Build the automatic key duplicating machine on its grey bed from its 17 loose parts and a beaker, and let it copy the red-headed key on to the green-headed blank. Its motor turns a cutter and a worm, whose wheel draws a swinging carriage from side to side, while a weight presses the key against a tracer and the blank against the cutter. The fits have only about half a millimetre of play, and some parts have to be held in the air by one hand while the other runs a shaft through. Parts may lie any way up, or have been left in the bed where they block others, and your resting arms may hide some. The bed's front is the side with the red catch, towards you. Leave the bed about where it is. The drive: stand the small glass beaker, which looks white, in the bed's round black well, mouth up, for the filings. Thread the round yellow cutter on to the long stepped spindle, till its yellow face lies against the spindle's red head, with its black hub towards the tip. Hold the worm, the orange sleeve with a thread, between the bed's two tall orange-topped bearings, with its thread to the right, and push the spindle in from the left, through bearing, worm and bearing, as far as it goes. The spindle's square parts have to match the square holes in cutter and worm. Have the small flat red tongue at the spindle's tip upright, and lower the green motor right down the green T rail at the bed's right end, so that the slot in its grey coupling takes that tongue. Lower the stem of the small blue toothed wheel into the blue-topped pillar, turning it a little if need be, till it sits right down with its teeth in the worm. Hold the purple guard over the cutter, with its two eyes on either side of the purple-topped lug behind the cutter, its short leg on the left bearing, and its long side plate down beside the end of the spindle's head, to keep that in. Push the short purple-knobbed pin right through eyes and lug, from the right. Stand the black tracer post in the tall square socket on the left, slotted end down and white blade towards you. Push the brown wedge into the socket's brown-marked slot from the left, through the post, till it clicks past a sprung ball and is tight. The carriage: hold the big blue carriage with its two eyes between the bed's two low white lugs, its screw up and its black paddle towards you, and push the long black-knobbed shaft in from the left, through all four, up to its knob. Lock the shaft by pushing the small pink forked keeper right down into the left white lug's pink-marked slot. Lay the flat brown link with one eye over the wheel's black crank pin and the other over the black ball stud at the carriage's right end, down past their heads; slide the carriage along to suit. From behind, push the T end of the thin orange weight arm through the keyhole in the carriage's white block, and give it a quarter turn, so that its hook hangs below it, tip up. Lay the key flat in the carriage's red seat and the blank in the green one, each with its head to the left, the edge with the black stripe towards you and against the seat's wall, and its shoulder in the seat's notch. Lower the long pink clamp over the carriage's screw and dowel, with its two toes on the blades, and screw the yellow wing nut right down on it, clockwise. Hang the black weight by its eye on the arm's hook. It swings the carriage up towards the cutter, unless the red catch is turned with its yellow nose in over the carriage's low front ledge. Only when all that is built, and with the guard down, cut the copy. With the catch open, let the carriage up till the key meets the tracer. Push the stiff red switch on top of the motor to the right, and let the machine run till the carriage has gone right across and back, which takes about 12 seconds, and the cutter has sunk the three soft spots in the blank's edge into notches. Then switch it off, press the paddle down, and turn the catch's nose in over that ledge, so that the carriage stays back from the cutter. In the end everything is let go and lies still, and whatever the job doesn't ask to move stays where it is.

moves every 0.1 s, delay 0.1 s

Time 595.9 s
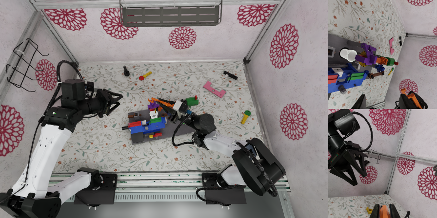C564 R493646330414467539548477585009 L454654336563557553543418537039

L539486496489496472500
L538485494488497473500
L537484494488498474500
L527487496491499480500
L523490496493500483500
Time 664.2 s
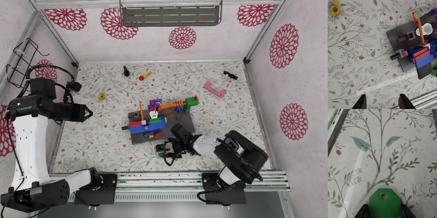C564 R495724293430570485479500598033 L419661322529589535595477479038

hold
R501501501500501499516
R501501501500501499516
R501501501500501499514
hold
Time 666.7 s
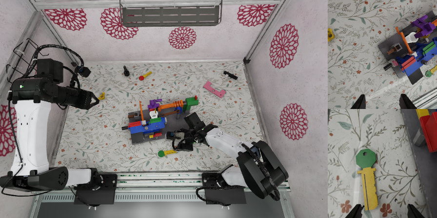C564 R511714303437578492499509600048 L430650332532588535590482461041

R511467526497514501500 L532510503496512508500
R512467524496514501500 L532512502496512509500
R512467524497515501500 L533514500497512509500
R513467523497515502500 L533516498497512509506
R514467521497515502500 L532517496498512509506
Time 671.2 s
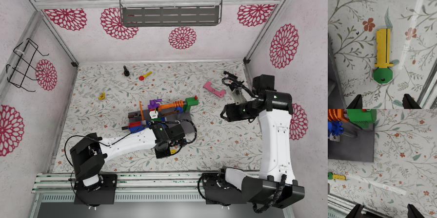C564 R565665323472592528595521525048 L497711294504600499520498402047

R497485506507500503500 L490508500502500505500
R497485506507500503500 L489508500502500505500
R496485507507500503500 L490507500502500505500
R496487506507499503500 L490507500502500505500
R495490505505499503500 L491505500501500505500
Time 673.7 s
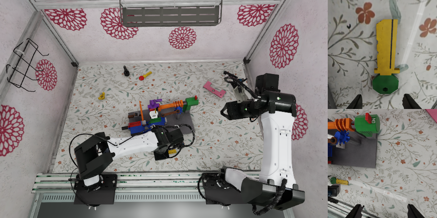C564 R564661325469589534594522526048 L494720294499600501520501402047

L505509498
L504509497
L503510497499501499500
L502509496
L502508496
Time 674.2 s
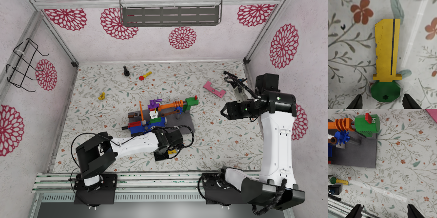C564 R564661325469589534594522526048 L494723293499600501520501402047

L502505497
L503502498
L504501498
L503501498
L503501498
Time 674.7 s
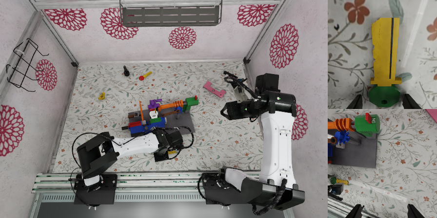C564 R564661325469589534594522526048 L493725293499600501520501402047

L502501498
L501501498
hold
hold
L501499499499500500460
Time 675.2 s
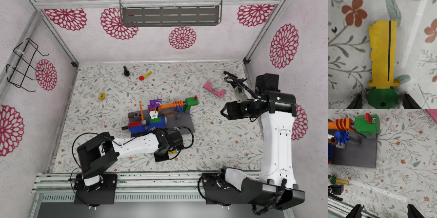C564 R564661325469589534594522526048 L494725293500600500519500402047

L500499500499500500460
L500499500499500500468
L500499500500500500468
L500499501500500500468
hold
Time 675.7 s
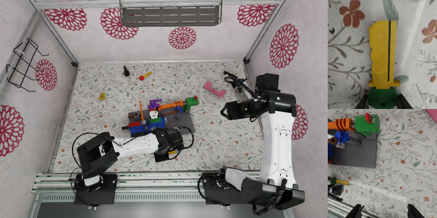C564 R564661325469589534594522526048 L494725292500600500519500402033

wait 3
L495489498499500503490
L490479495498500505490
L490461503500501504490
L491446511502502502490
L491433522506502500490
L487427531508502498490
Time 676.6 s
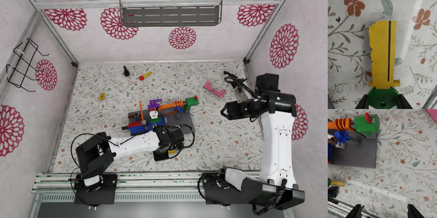C564 R564661325470589534594522526048 L493717293496600498518499402033

L477430537510502500490
L469435538511503502490
L462441539512503503490
L459443540513503503490
L460451539514503502490
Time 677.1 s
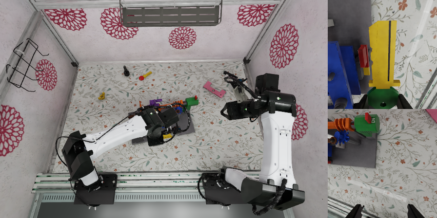C564 R564661325470589534594522526048 L486694306498600507519507402033

L464458537515502501490
L470466532514502501490
L476480535514501500490
L482491538514500498490
L488494531513500497490
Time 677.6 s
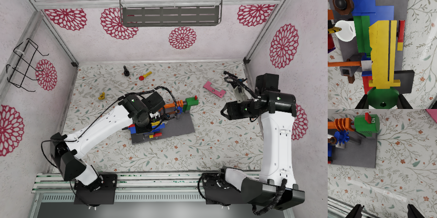C564 R564661325470589534594522526048 L475684319497598517519518403033

L494504522510500499490
L499508515507501499490
L500511513506500500490
L499508512505500500490
L501507513505499500490
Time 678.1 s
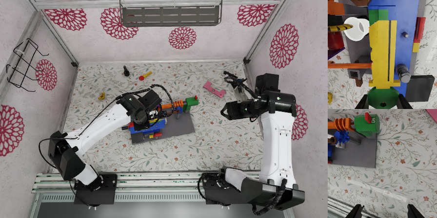C564 R564661325470589534594522526048 L473688323496598521519521404033

L502508514505499500490
L502510514504499500490
L501509513504499501490
L500508512504499501490
L500507511504499501490
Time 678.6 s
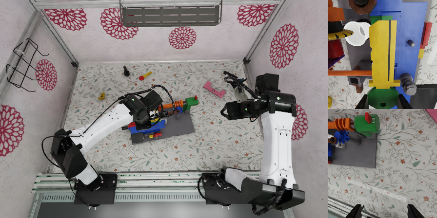C564 R564661325470589534594522526048 L474691325497598521519522404033

L499508511503499501490
L499508511503499501490
L499506510503499501490
L498503509503500501490
L498501508504500501490
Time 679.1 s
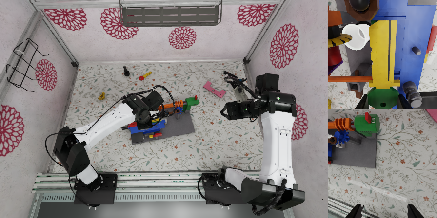C564 R564661325470589534594522526048 L475694326496598521519521404033

L498500508504499500490
L498500508504499500490
L497500507504499501490
L497500506503499501490
L498499504
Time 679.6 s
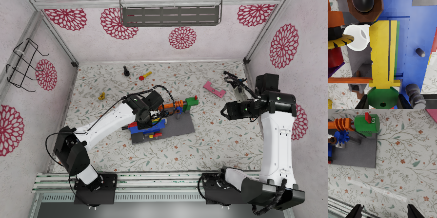C564 R564661325470589534594522526048 L475695327496597522519523404033

L499499503
hold
hold
hold
hold
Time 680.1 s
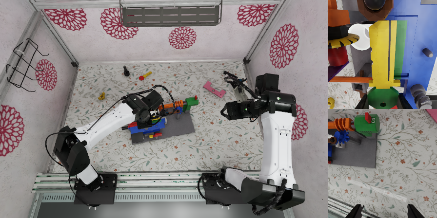C564 R564661325470589534594522526048 L474694328495597524519525405033

L500501501
L500503503500501499490
L500505503499500499490
L499507502
L501505501
L501505500
L502503499
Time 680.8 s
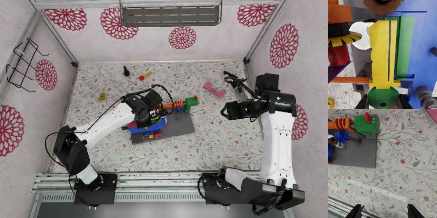C564 R564661325470589534594522526048 L473696330495597524520525405033

L502503499
L502503499
L502503499
L501503499
L501502499
hold
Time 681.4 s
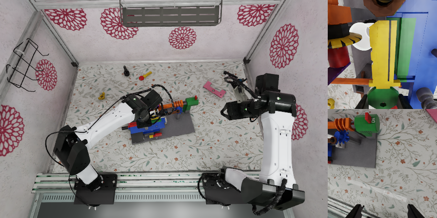C564 R564661325470589534594522526048 L473696330495597524520525405033

hold
hold
hold
hold
L502500499
L503500498500501501490
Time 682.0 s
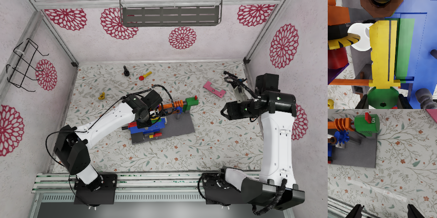C564 R564661325470589534594522526048 L474696330495597524519524405033

L503500498
L503499498
L502498499
L501498499
L501498499
L501498499
L501498499
L501498499
L501498500
L500498500
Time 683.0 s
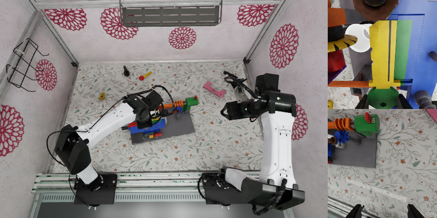C564 R564661325470589534594522526048 L474697329495597523519524405033

L500498500
L500498500
L500498500
L499498501
L498497503500499500490
L498498503
L499498503
L499500503
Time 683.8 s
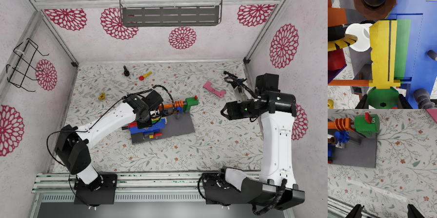C564 R564661325470589534594522526048 L474696329495597523519524405033

L499500503
L499500503
L499500503
L500500503
L500500502
hold
hold
hold
L501500502
L501500502
L501500502
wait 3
L499499501
hold
hold
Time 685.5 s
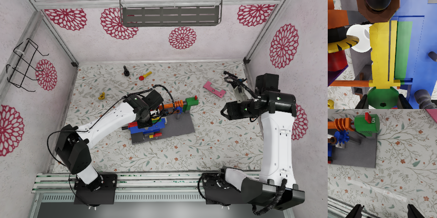C564 R564661325470589534594522526048 L474696330495597523519524405033

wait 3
L500501500
L500502500
L499502501
L499503501
L499503500
L499503500
L499503499
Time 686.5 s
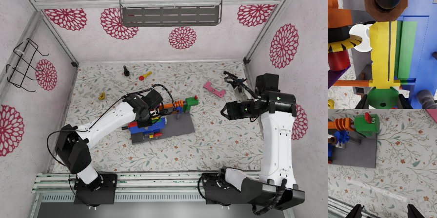C564 R564661325470589534594522526048 L474696330495597524520524405033

L499503499
L499503499
L499503499
L499503498
L498503498
L498503498
L499502499
L499502499
L499502499
L499501499
L499501499
L499501499
L499501499
L499501499
L499501499
L499501499
hold
L499502499
L499502498
L499502498
L499502498
L499502499
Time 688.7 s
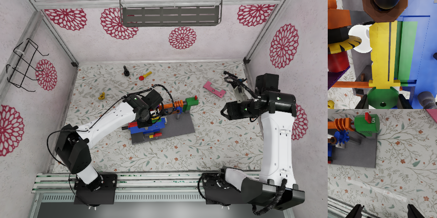C564 R564661325470589534594522526048 L474697330495597524519524405033

L499502499
L500502499
L499502499
L499502499
L500502499
L500502499
L500502499
L499502499
L500502499
L500502499
L500502499
L499503499
L499503499
L499503499
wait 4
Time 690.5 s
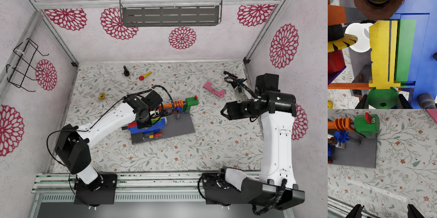C564 R564661325470589534594522526048 L473698330495597523519524405033

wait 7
L502499500
L502499498500500501490
L502500498
L502500497
L501500498
hold
hold
hold
hold
L501500498
L501500497
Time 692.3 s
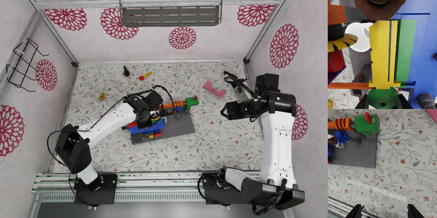C564 R564661325470589534594522526048 L473698330494597523520524405033

L501500497
L501501498
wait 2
L500500499
L500500500
L500500501500500500514
L500500501500500500512
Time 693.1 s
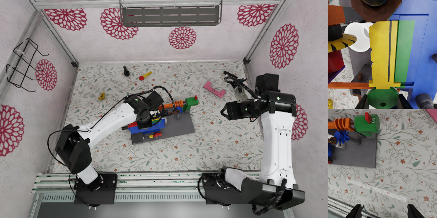C564 R564661325470589534594522526048 L474698329493597524520524405033

L500500501500500500511
L500497501
L501495502
L501494502
L501485500
L502475498
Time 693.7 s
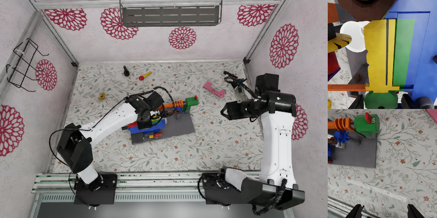C564 R564661325470589534594522526048 L473699329492597522519523405044

L502475499
L503479500503500498500
L501486499
L500489499
L501488501503500498500
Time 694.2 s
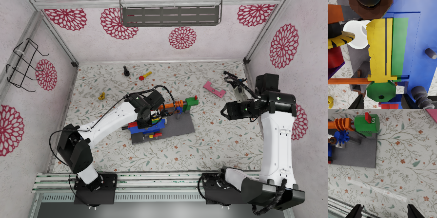C564 R564661325470589534594522526048 L473696328491597521519523404044

L501488501503499497500
L501489502503499497500
L502491502502500498500
L501495502
L501499501
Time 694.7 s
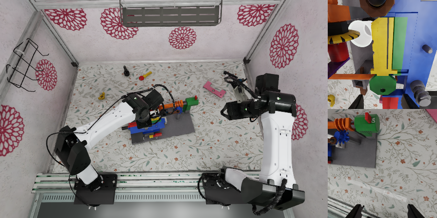C564 R564661325470589534594522526048 L474693328493597523520524405044

hold
hold
R504501514501495497500 L497492496499500501500
R508502527502489494500 L495483492498500503500
R511505541502486492500 L500474497499500500500
R513507547502486491500 L506470503500499498500
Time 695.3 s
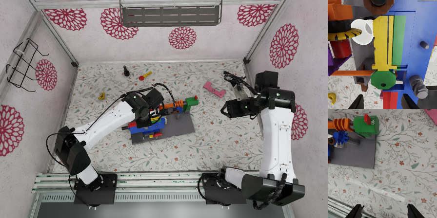C564 R565662328469590532593521530048 L474690328493597523519524405044

R514507548503486491500 L509471507500499496500
R510503534504489493500 L506484504
R509505533504489493500 L509491510498498496500
R509508533503489493500 L513493516497498495500
R510511542503488493500 L521487524498498491500
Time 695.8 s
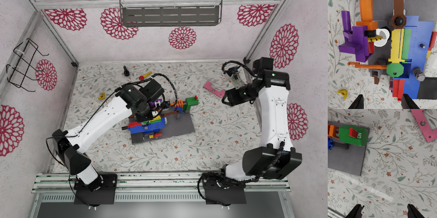C564 R569665343471592528590515541048 L477677331499596529521528406044

R508512535502489494500 L517491521498498492500
R507516533502489494500 L511498518497498493500
R507517534502488493500 L507505516496498493500
R509519540503487493500 L508506521496498492500
R507516532502490494500 L507507518497498494500
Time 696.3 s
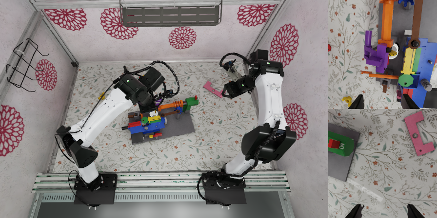C564 R572671356473593525585511551048 L482670339508595531527528408044

R507520530501490494500 L511505520498499493500
R506521530502489494500 L513504521498499492500
R507526537502487494500 L514502526499499490500
R505523528501490495500 L510504522498499492500
R505526526501490495500 L508507529498498490505
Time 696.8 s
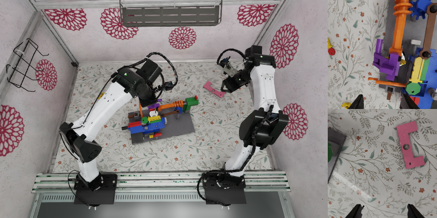C564 R574680368475594523579507561048 L483668345514594531532526409044

R504526526501490495500 L508509538499498488505
R505529532502488494500 L507510549499497485500
R504526526501490495500 L507510540500498488500
R504531523500490495500 L506511540500499487500
R503532523501490495500 L505512540501499486500
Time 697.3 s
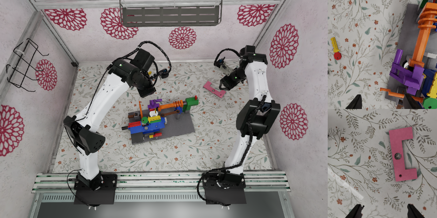C564 R576690376476595520573504568048 L482668358522592532542521412048

R504536528502489495500 L504513548501499484500
R502530521501491496500 L503513540501499487500
R501530518500492496500 L501514540502500488500
R501529516500493496500 L500515539502501487500
R500531519501493496500 L497517546503500486500
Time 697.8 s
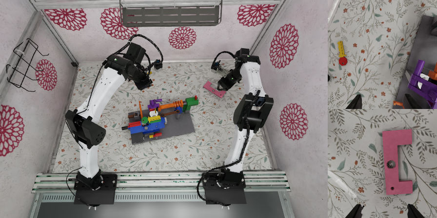C564 R577701383477596517567503574048 L479671370531589534549516414048

R500527514500494497500 L499515538502500488500
R499525509499496498500 L496517538503500488500
R498520506499496498500 L496516538504501487500
R498520505499497498500 L493518543505501486500
R497518504499497498500 L494520535503501489500
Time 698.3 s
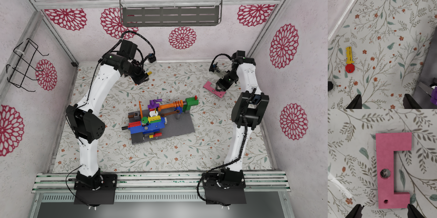C564 R577709387477596517564502576048 L474675382539584538554512417048

R498516502498497498500 L491526534502501490500
R498514500498497498500 L492527533503502489500
R499513499497498499500 L488529537504502488500
R499512499497498499500 L491527529503502490500
R499512499497498499500 L489530529503502491500
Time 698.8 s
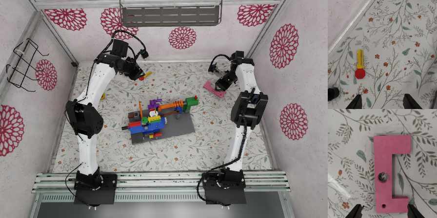C564 R577711388478596517564501577048 L467681394545579542559509420048

R499509499 L489531528503502490500
R499503500 L486533532504502489500
R500498501 L489530525503502491500
R500497501 L487535524503502492500
R500498500 L489536522504502492500
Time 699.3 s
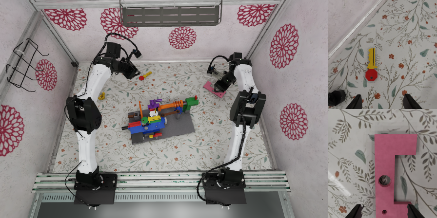C564 R576714388478597515562502578048 L460690402549575545562506422048

R500499499 L487541524505502491500
L490536519504502492500
L491537516503502493500
L496534512503503494500
L499533509502503494500
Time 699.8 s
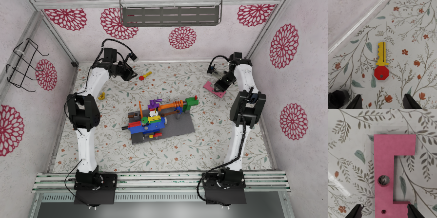C564 R576713388479596515562502578048 L454700407551572547564504424048

L498534507501503495500
L498530506501503495500
L499527504501503496500
L502524502500503496500
L503523501500503496500
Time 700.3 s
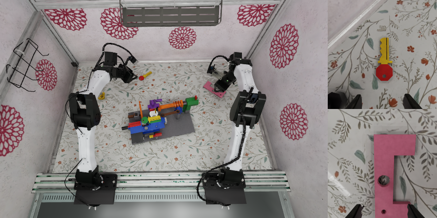C564 R576713388479596515562502578048 L453707409552571547565503424048

L504524500499503496500
L504526499499503496500
L505526499499503496500
L505526499499503496500
L505522499499504496500
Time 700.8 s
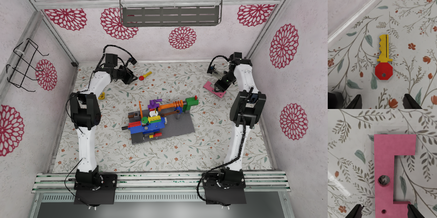C564 R576713388479597515562502578048 L453710408552571547565503424048

L505519500499503496500
L505517500500503496500
L505515500500503496500
L504515500500503496500
L504515500500503496500
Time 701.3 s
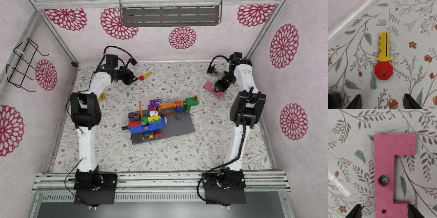C564 R576713388479597515562502578048 L453712408552571547564503424048

L504515499499503497500
L502511499499502498500
L501503500
L500497501
L499496501
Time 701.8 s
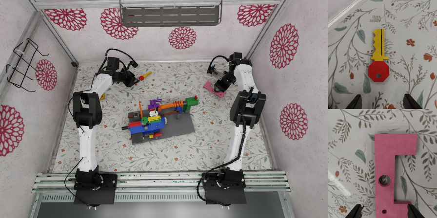C564 R576714388479597515562502578048 L455716408556570544563499422048

L498497501
L498497500
L498498500
L498498500
L498498500
L499498500
L499498500
L500498500
